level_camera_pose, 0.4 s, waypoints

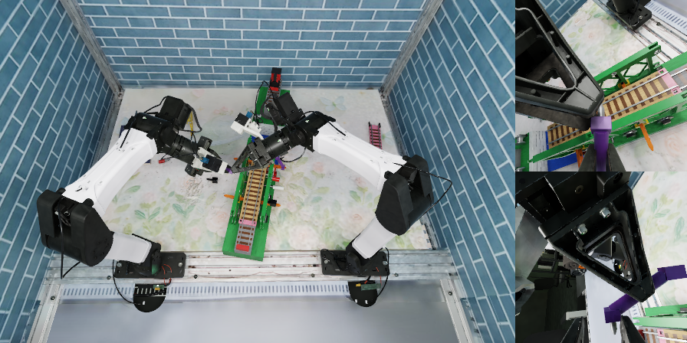R -37 623 361, -85 34 -40, 15 89 44, 30. L -72 652 379, 80 59 -10, -42 45 -79, 9. Camera 890, 2 87 49, 100 -2 0
R491656340415534460515589544030 L482663345580559490458545421009

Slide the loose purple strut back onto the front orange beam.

R492656341415534460515589543031 L482662344581557489458545421000
